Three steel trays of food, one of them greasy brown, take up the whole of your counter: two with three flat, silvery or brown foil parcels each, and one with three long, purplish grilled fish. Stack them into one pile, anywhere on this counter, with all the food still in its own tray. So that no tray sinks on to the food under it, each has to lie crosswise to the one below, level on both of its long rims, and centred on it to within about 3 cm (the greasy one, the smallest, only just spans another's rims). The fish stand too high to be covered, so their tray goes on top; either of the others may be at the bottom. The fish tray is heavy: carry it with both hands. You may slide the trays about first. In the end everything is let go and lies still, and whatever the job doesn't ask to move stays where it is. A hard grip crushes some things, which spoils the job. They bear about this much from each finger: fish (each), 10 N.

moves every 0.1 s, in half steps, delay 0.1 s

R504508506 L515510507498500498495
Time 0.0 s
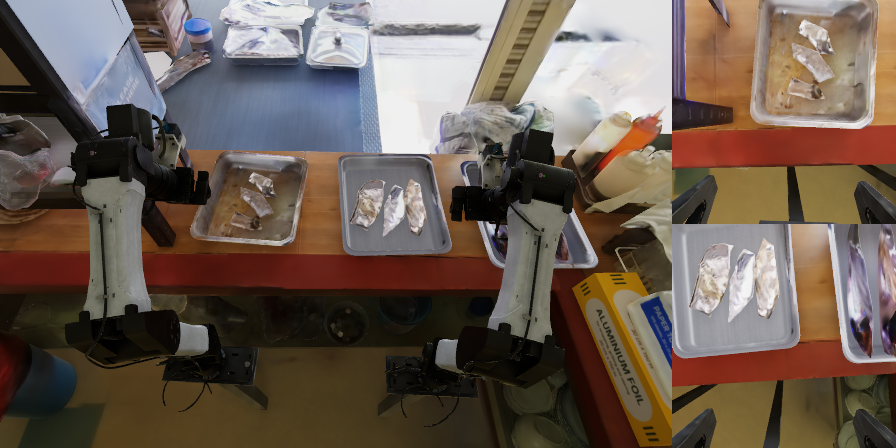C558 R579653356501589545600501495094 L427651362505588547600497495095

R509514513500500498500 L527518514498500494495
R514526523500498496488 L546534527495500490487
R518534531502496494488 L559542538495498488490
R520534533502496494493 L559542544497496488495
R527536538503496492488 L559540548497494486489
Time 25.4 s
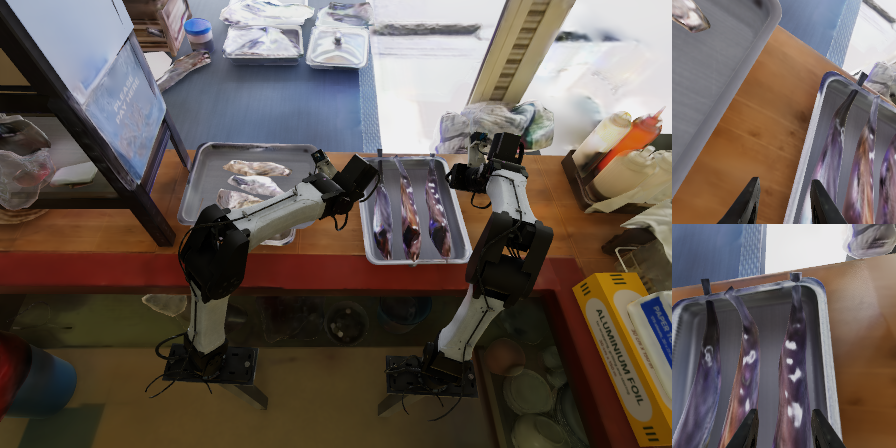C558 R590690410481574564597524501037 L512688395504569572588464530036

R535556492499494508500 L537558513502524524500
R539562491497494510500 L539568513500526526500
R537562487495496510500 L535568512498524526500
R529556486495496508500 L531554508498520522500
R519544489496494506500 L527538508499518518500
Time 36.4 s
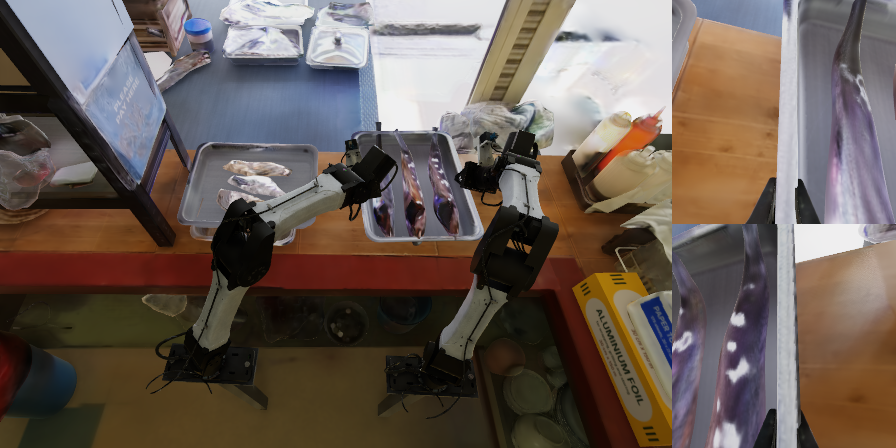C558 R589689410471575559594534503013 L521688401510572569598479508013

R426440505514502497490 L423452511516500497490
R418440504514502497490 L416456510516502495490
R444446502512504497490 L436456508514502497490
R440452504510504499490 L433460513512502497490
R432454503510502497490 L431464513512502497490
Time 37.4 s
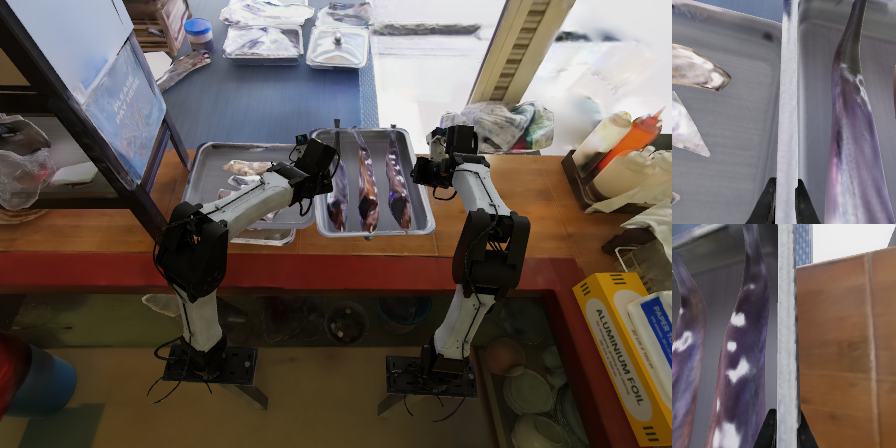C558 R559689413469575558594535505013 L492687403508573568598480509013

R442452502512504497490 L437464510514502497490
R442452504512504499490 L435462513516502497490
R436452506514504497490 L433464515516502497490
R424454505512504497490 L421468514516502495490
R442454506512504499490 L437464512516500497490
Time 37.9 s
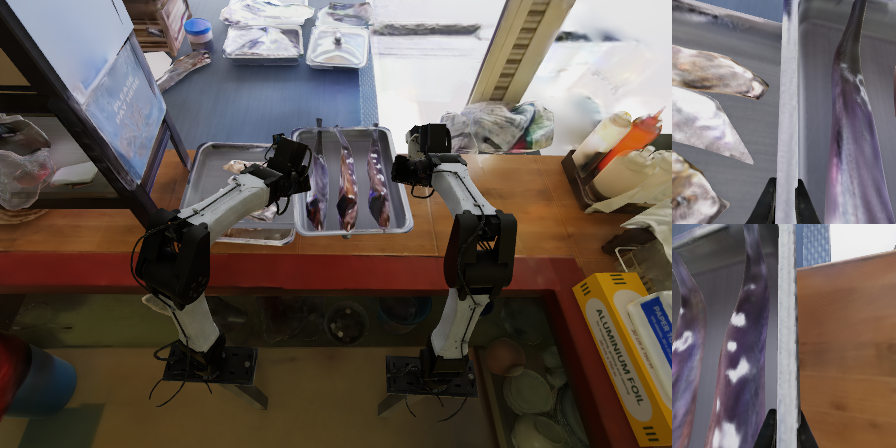C558 R543688413470576558594534505013 L476687403509573567597480509013

R441452510514502499490 L435464515518500497490
R435454515512502499490 L431466517518500497490
R421456516512502499490 L415468518518500497490
R437456518512502499490 L431464517518498497490
R435456521512502501490 L429464519520498499490
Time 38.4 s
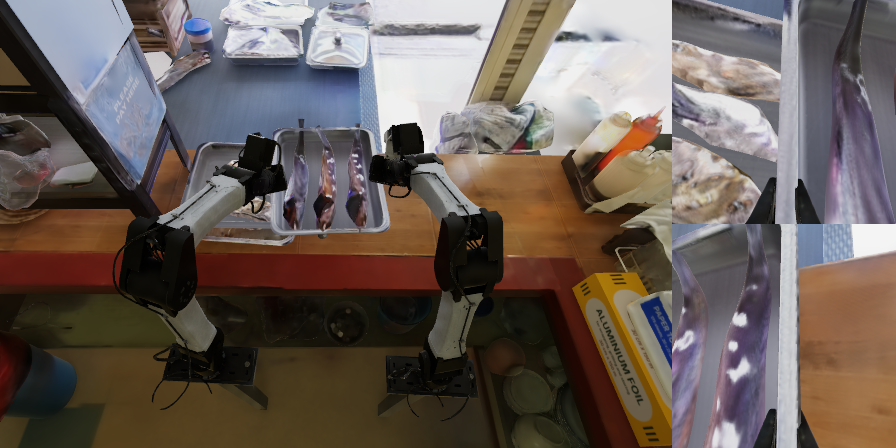C558 R531688413470575559594533505013 L463687403510574567597479509013

R431458521510502499490 L427466521520498499490
R417460522510502499490 L413468520520498499490
R437462518510504501490 L429466517518498499490
R437462516508504501490 L431466517518498501490
R435460517508506499490 L429466519520498499490
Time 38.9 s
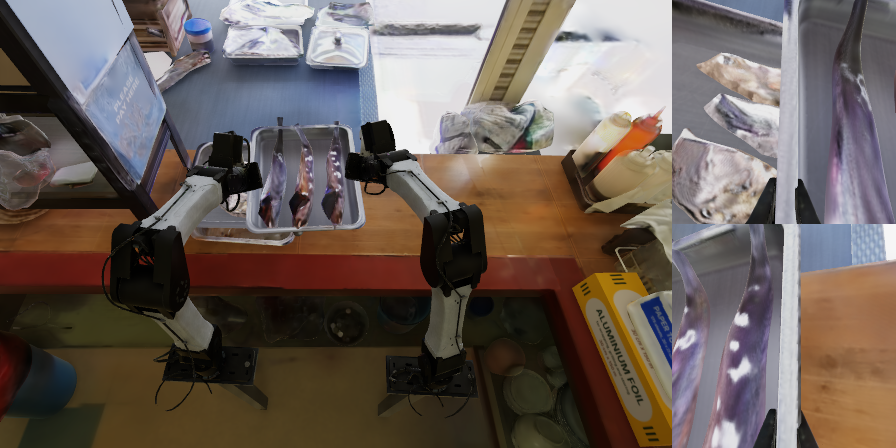C558 R517688414469575559594533508013 L449687404510574567597478510013

R419458520510504499490 L415466522520498499490
R439462516508506501490 L433466519520500501490
R441464512508508501490 L435466519520500501490
R439464512506508500490 L431466521520500501490
R423460515508508499490 L417466522520500501490
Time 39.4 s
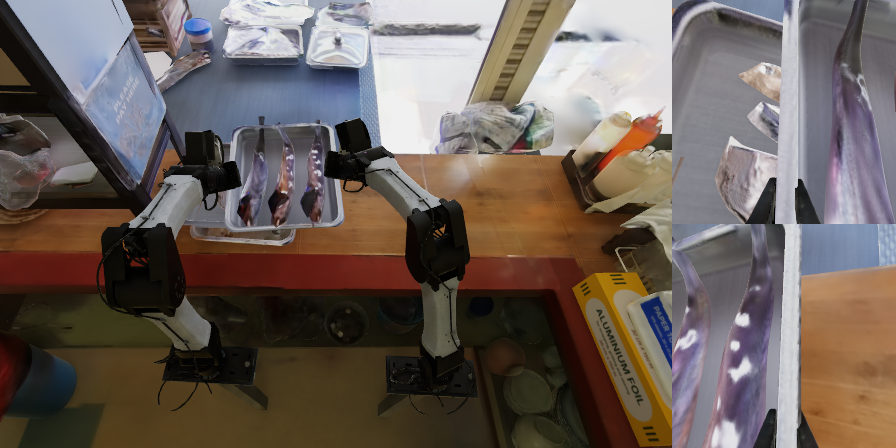C558 R503687416468574559594532510013 L435687404509574567597478512013

R443464514506508502490 L435466523520502501490
R447468512506510502490 L440468526520504501490
R445466512506510500490 L440470530520504501490
R445462514506510500490 L442466536522504500490
R461478515508512501490 L452478535522506502490
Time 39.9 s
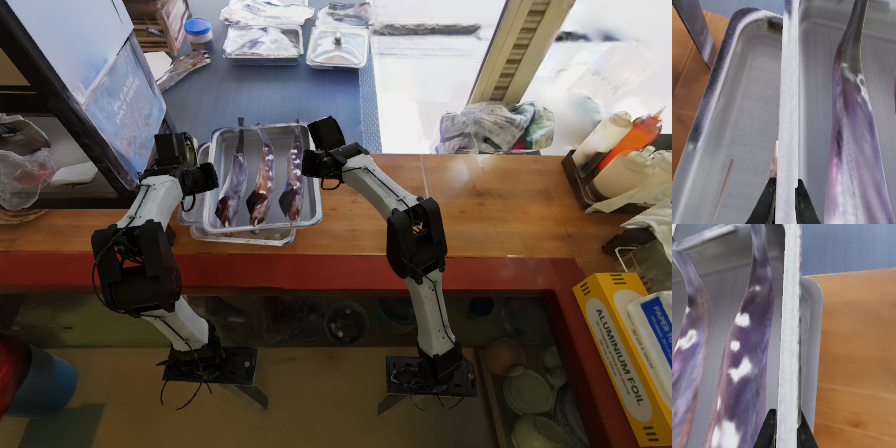C558 R488688417467575558594532512013 L420689404508574567596477515013

R481494511508514501490 L470492534522506502490
R497490510508514501490 L488490535522506500490
R501498510508512501490 L496496534522506502490
R505508510506512502490 L496506530520504503490
R505514510504512502490 L496510526520504503490
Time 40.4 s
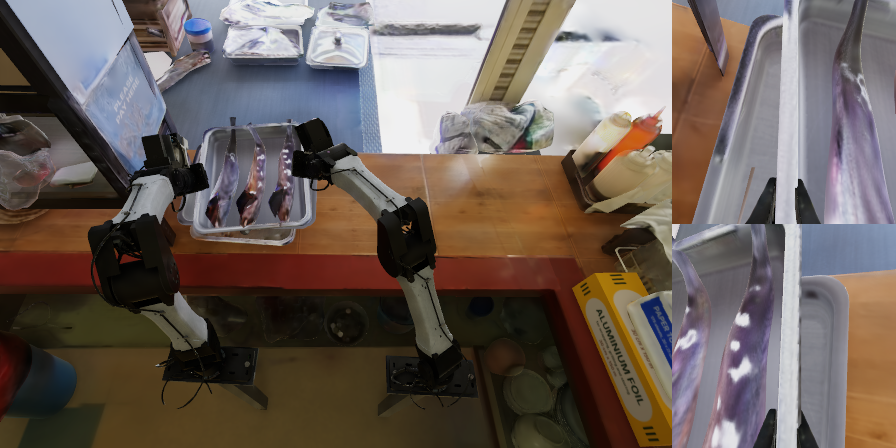C558 R483690418467574559594532512013 L415690405508573568596477513013

R508516505504512502490 L498514522518504501490
R508516503502512500490 L499516520514504501490
R510520501500512500490 L501518518512504501490
R512522495498512498490 L503520514510504499490
R514528495496512498490 L503526514510504499490
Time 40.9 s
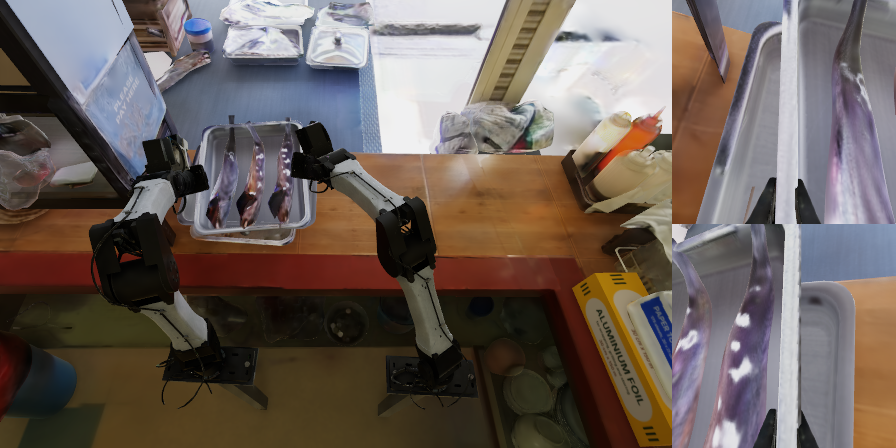C558 R482691420466571562593533514013 L414692406507570571597477512013

R513534491494512496490 L505532514508504499490
R515536489492510497490 L507534512508504499490
R517536487490510495490 L507534510506504500490
R517538485490510495490 L507534508
R517536481487510493490 L509534507
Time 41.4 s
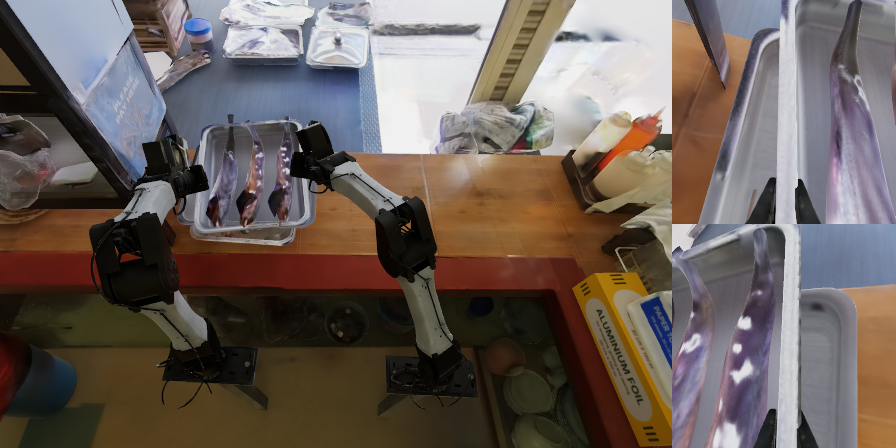C558 R481691421465568565593534514013 L414692407507568573597478512013

R517538481487510493490 L508534505
R519538481485510493490 L508534505
R519538481485510493490 L508534505
R519536481485510493490 L508532503
R519536481485510493490 L508532501
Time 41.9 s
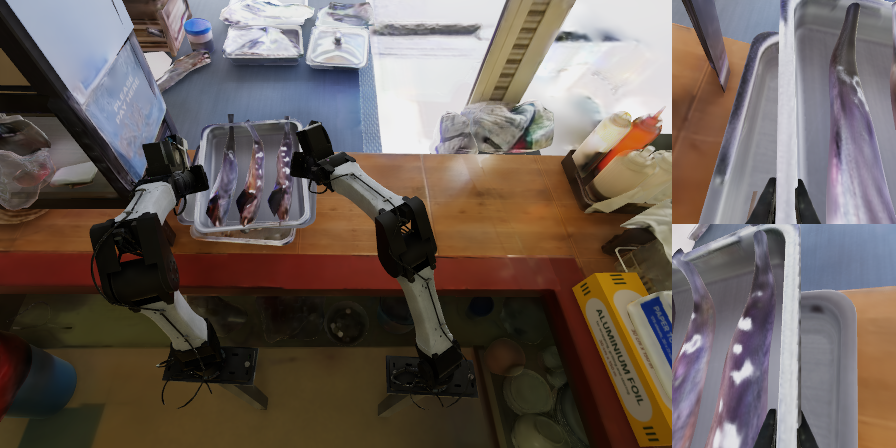C558 R481691421465567565593535514013 L414692408507567574597478511013

R519536481485508493490 L508534501
R517536481485508491490 L506532502
R517534481485506491490 L506532500
R517534483485504491490 L504532500
R517534483485502491490 L506532500
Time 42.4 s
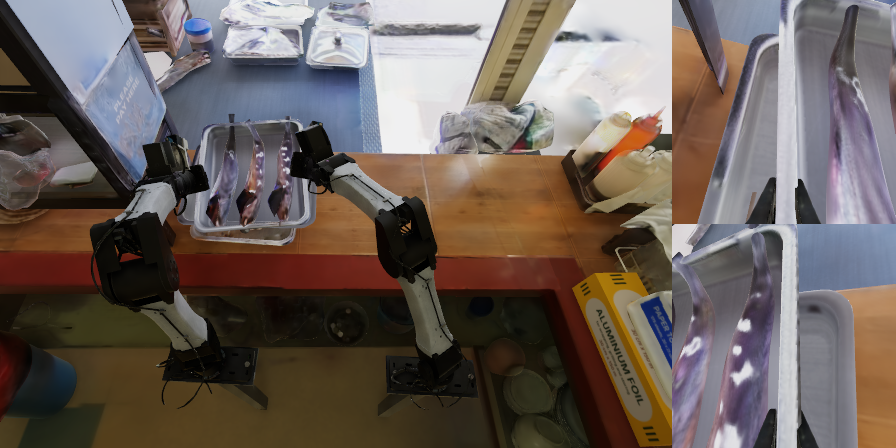C558 R481691421466567566593535512013 L414692408508566574597477510013

R515534483487502491490 L504532500
R513532485487502491490 L506532500
R513530485487500491490 L504532500
R513530485489500491490 L504532500
R511530485489500491490 L504532500
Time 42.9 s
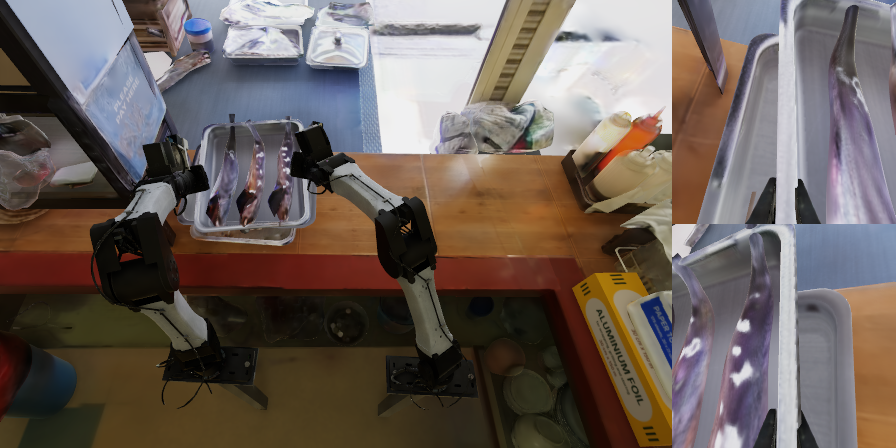C558 R481691421467567566593536510013 L414692408508566575597477510013

R511530485489498491490 L504532500
R511530487489498491490 L504532498
R509530487491498493490 L502532498
R507528487491498493490 L502532498
R496498498502496500490 L502508502502500498490
R485466509513496507490 L502482504506500498490
R485468509510496505521 L502482504506500498521
R487468509510496505521 L502484504504500498521
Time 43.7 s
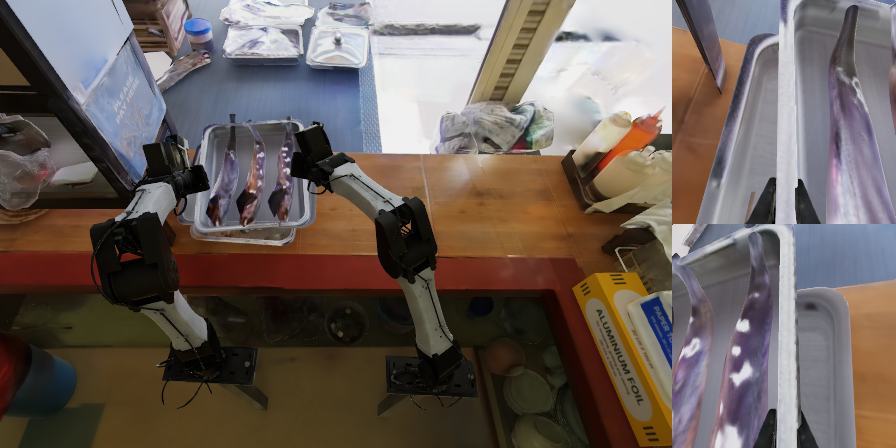C558 R482691421468568566593536509014 L414692408508566574597477509014

R487468511512496505517 L502484504504500498517
R473450522521492511500 L506484504506500494500
R474450524521490511500 L506482506506500494500
R474450524523490510500 L508482505505500492500
R477444518521490511500 L506474504506500494500
R481436511519492511500 L504468504504500494500
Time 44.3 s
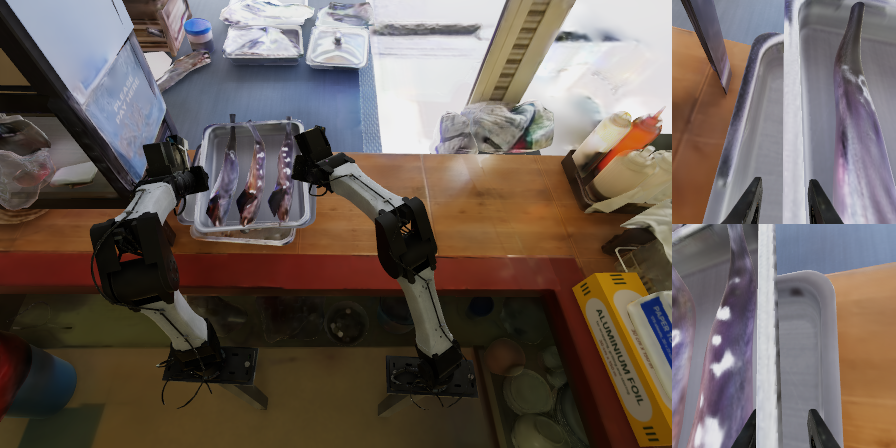C558 R484694419471572563594533505032 L414692408507567574597480510032

R490422499517492511500 L500452502
R497408486515494511500 L498436502
R506394470513494509500 L504420500504500498500
R509388461511496507500 L512412495
R509396461509496507500 L522410492
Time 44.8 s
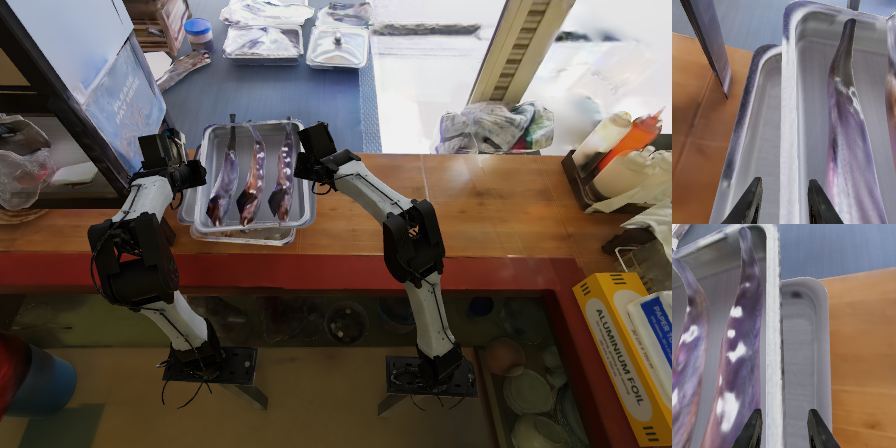C558 R487684414471571564594533506032 L413685409507567574597479510032

R507410463508496505500 L527412490
R498440476506496506500 L521440490
R489462491508496505500 L517462491
R484476501508496505500 L509478491
R480478505511496507500 L508478493
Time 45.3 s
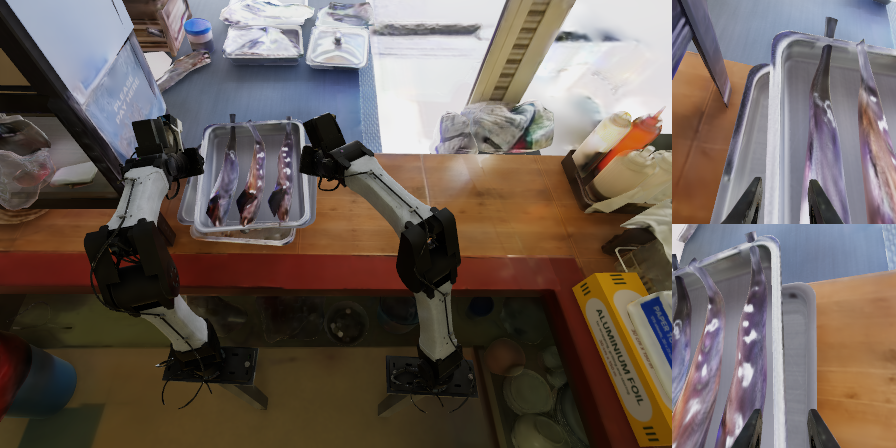C558 R490675408472572563595532505032 L415677408508567574597479509032

R479472510511496509500 L508474497
R477470510513496509500 L508472499
R479466512513496509500 L506472500
R481468511513496509500 L504474502
R487472511509498507500 L502484502
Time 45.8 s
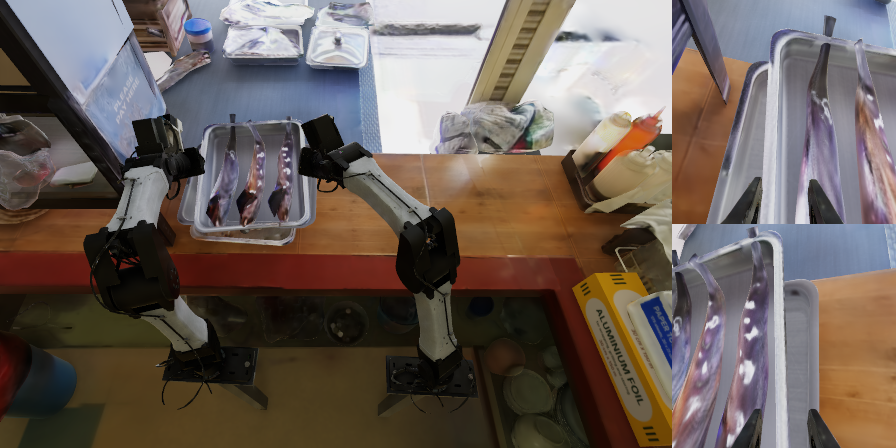C558 R489676408471572563594532506032 L416675408508567574597478510032

R493478509506498506500
R494482504504498504500 L500504500
R496486502 L500504500
R498488502 L500506500
R500490502 L500504500
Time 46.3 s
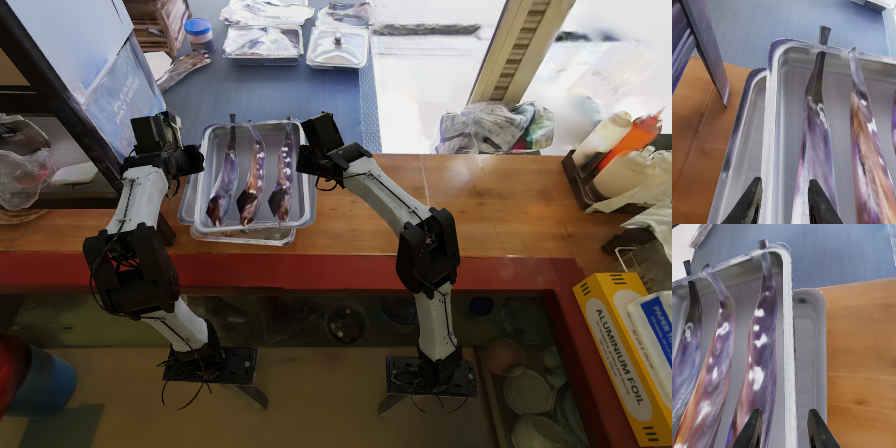C558 R488673409469569565594534508032 L416674408507566575597478510032

R500494500 L500504500
L500504500
L500504500
L500504500
L500504500
